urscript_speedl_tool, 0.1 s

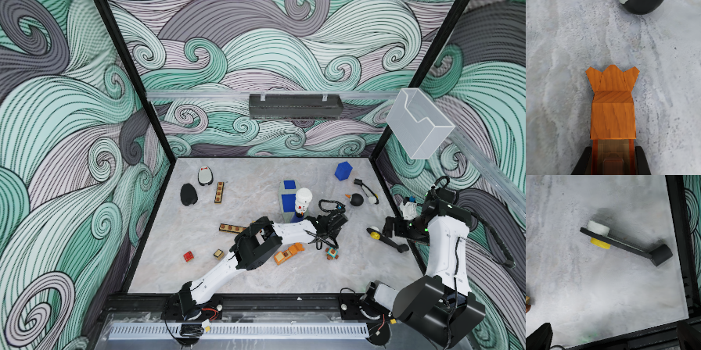R 482 701 331, 6 97 24, 96 0 -26, 95. L 304 853 451, 44 71 55, 79 -2 -62, 31. Camera 869, 0 75 66, 100 0 0

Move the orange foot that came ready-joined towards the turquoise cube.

speedl(in_tool([0.000, 0.000, 0.000, 0.00, 0.00, 0.00]), a=5) # right
rq_move(8) # right
speedl(in_tool([0.001, -0.002, -0.011, 0.00, 0.00, 0.00]), a=5) # left
rq_move(131) # left
